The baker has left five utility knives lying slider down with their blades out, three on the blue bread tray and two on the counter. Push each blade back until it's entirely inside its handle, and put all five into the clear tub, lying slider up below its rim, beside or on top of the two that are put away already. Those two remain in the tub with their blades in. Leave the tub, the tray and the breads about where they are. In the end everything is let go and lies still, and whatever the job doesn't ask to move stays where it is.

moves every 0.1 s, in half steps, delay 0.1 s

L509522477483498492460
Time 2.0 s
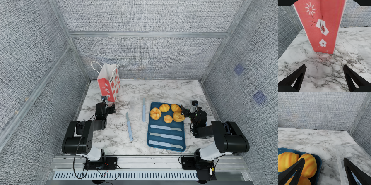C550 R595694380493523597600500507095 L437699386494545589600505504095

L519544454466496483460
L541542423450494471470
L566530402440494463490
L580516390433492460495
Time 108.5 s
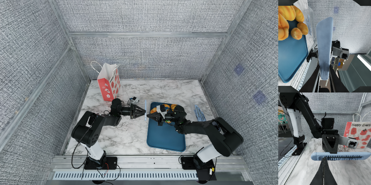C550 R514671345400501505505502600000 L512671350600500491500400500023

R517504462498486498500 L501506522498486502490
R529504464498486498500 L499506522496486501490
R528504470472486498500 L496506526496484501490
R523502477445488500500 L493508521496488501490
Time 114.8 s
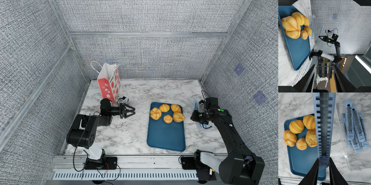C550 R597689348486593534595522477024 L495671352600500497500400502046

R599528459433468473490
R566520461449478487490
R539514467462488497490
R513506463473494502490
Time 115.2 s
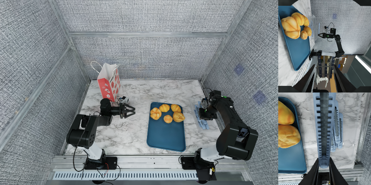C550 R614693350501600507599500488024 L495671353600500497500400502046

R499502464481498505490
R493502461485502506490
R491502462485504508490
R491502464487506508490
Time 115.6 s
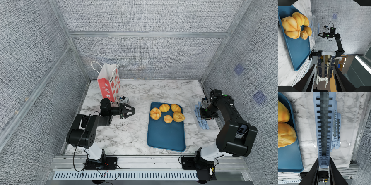C550 R615692350502600505600499491024 L495671353600500497500400502046

R491502464487506508490
R492502469489506507490
R491502477491504505490
R492502485495504503490
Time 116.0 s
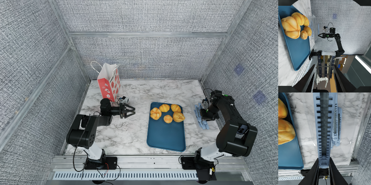C550 R615693347500600501599500490024 L495671353600500497500400502046

R495502491
R497502495
R496502497
hold
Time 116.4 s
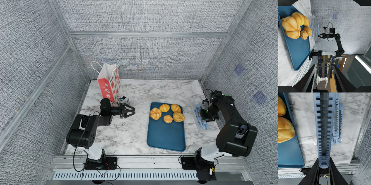C550 R615693346499600499599500489024 L495671353600500497500400502046

hold
hold
hold
hold
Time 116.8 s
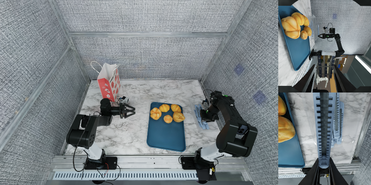C550 R614693345499600499599501488024 L495671353600500497500400502046

R516508512502496498490
R533514523506494497490
R555548528506494497490
R566584531503494496490
R548596521498496500490
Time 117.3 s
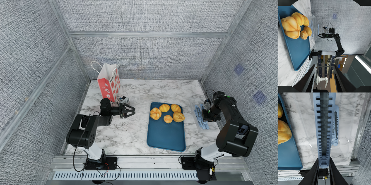C550 R619695346500600501599501487024 L495671353600500497500400502046

R525588512496496499490
R509556509498494500490
R503536505
R503522505
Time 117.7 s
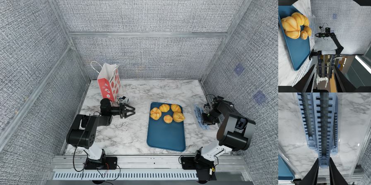C550 R623707346498600498599501487024 L495671353600500497500400502046

R503516505
R503512505
R504510503
R502510502
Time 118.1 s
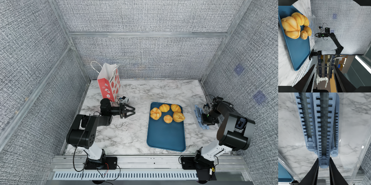C550 R623708347499600499599501487024 L495671353600500497500400502046

R502510502
R502510500
R502508500
hold
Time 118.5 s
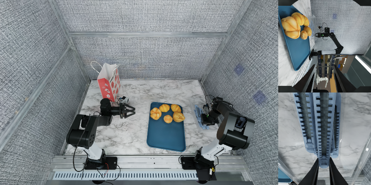C550 R623709347498600498599501488024 L495671353600500497500400502046

hold
hold
R500500500498502500514
R500500500498502500507
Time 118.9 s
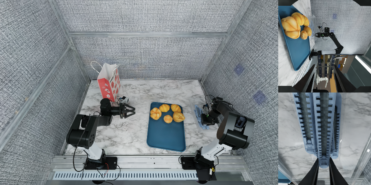C550 R623710347498600498599501489024 L495671353600500497500400502046

R502498500498502500506
R502496502
R502496502
R502496502
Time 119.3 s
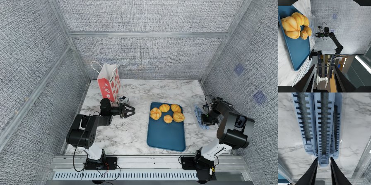C550 R623710347498600498599501489031 L495671353600500497500400502046

hold
R493482489495500503500
R489468476491500505500
R487430466489498505500
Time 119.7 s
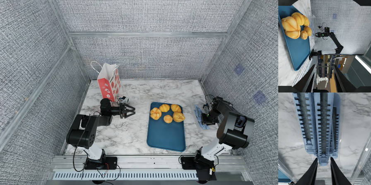C550 R623708347498600497599502489031 L495671353600500497500400502046

R488398456491498505500
R489382448498498502500
R490386438502498500500
R492420442502498498500
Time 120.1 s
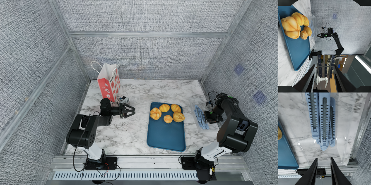C550 R623693343498600497599502488031 L495671353600500497500400502046

R494450457502498498500
R495476475
R498488486
R499490492
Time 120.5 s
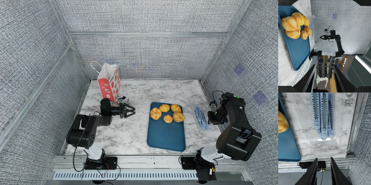C550 R622688338498600497599502487031 L495671353600500497500400502046

R501490494
R501490494
R501490496
R501492496
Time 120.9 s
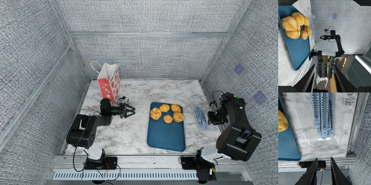C550 R622687338498600497599502488031 L495671353600500497500400502046

R500496498
hold
hold
hold
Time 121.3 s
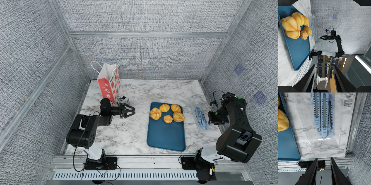C550 R622686338499600499599501489031 L495671353600500497500400502046

hold
hold
hold
hold
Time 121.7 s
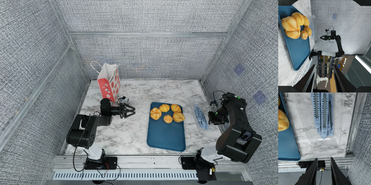C550 R622686338499600499599501489031 L495671353600500497500400502046

hold
hold
hold
hold
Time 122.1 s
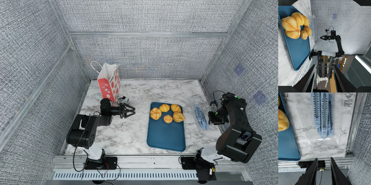C550 R622686338499600499599501489031 L495671353600500497500400502046

hold
hold
hold
hold
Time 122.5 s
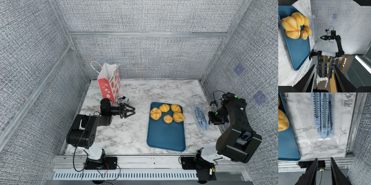C550 R622686338499600499599501489031 L495671353600500497500400502046

done
